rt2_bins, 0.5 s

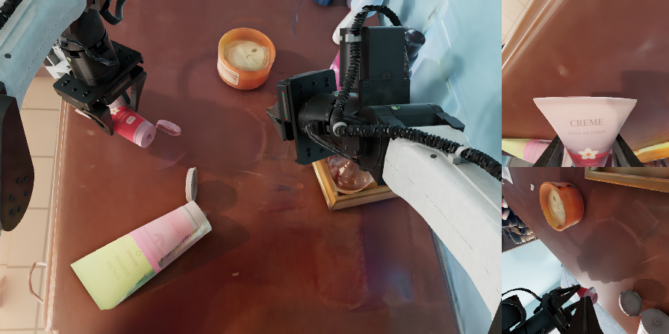R 403 -141 133, 59 37 -72, -70 -21 -68, 0. L 441 64 57, -15 -24 -96, 77 -64 4, 44. Camera 7 6 699, 48 -17 -86, -8 -99 15

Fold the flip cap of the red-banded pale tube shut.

0 128 128 128 128 128 128 255 151 100 132 108 68 97 164
